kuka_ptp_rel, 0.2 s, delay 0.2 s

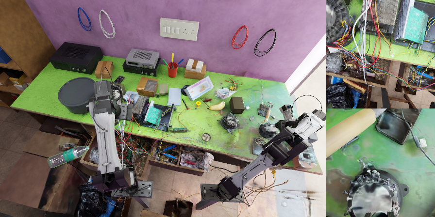R joints -54 127 109 -57 -30 -58, 353 -573 99, 53 11 -84, 15 -99 -4, 16. L joints 14 78 99 -85 7 11, 274 278 302, 45 -1 -89, 2 -100 2, 92. Camera -157 48 983, 56 4 -82, 4 -100 -2

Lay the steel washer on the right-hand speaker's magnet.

R: PTP_REL {A1 -0.04, A2 0.06, A3 0.30, A4 -0.29, A5 -0.02, A6 -0.01}
R: GRIP(11.6)
